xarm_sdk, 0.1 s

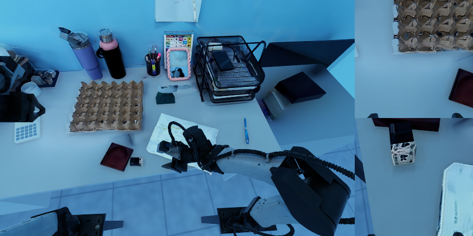R 222 -11 53, 10 75 -65, 99 -16 -3, 59. L 277 360 319, 49 1 -87, 1 -100 -1, 58. Camera 10 0 707, 53 -9 -84, -4 -100 7
right.set_servo_cartesian([221.9, -10.7, 53.0, -177.3, -49.3, 78.7])
right.set_gripper_position(531)
left.set_servo_cartesian([276.7, 359.7, 319.4, -179.4, -29.4, 0.0])
left.set_gripper_position(523)

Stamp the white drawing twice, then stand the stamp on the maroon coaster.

right.set_servo_cartesian([222.2, 11.6, 60.2, -180.1, -53.3, 85.5])
left.set_gripper_position(529)
